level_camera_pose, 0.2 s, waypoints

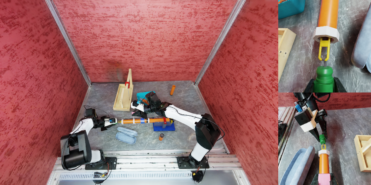R -41 702 389, -87 49 -2, -1 2 100, 14. L -204 820 374, 66 67 34, 15 33 -93, 27. Camera 888, 0 77 64, 100 0 0
R490675347413549498499502600014 L449705344566567534515533407027

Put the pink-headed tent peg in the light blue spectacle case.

R492673347412547498497499600000 L447706345555578530513528405000
